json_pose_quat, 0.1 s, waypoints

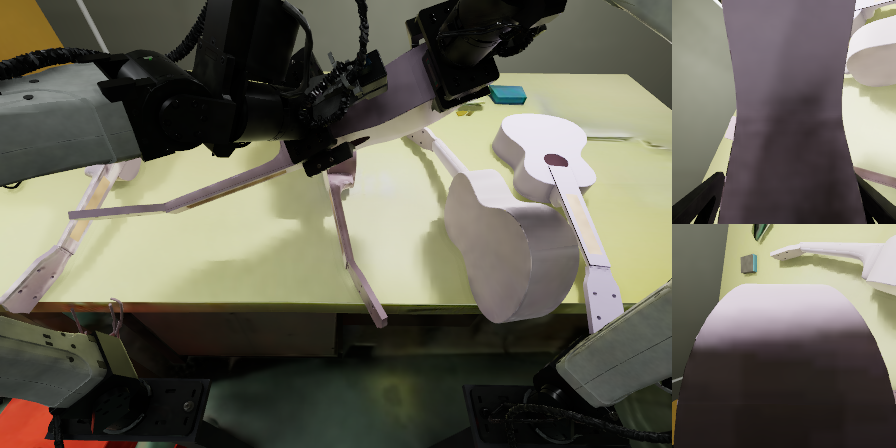R 353 -125 338, 64 10 -76, -68 -39 -62, 70. L 315 7 303, 72 -51 -47, -68 -38 -63, 93. Camera -90 -1 549, 64 1 -77, 2 -100 0
{"right": {"position": [0.353, -0.125, 0.338], "rotation": [0.227, -0.791, 0.506, -0.259], "gripper": 0.070}, "left": {"position": [0.315, 0.007, 0.303], "rotation": [0.045, -0.654, 0.555, -0.513], "gripper": 0.093}}

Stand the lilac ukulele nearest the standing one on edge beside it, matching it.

{"right": {"position": [0.354, -0.125, 0.338], "rotation": [0.227, -0.792, 0.506, -0.256], "gripper": 0.030}, "left": {"position": [0.315, 0.007, 0.302], "rotation": [0.046, -0.655, 0.555, -0.510], "gripper": 0.053}}
